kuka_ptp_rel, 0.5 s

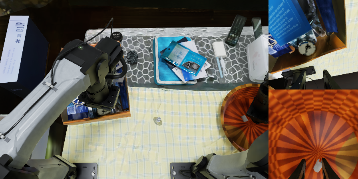R joints -37 97 62 -56 24 92, 185 -453 61, -26 -31 -91, -78 63 1, 31. L joints -30 91 80 -86 6 -16, 206 93 157, -15 -3 -99, -23 -97 6, 32. Camera 52 -2 719, 35 0 -94, -1 -100 0

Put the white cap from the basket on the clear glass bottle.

R: PTP_REL {A1 5.60, A2 5.24, A3 0.39, A4 -1.88, A5 10.02, A6 8.54}
R: GRIP(32.0)
L: GRIP(32.0)
